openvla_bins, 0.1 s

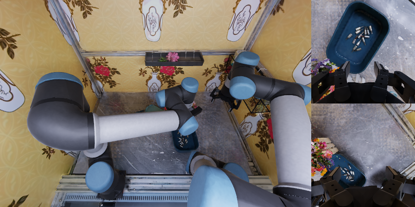R 361 14 712, 3 65 76, 74 50 -45, 85. L 155 98 788, 1 64 77, -83 43 -35, 48. Camera 880, -2 -64 -77

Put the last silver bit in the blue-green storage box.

128 128 128 128 128 128 255 128 128 128 128 128 128 144
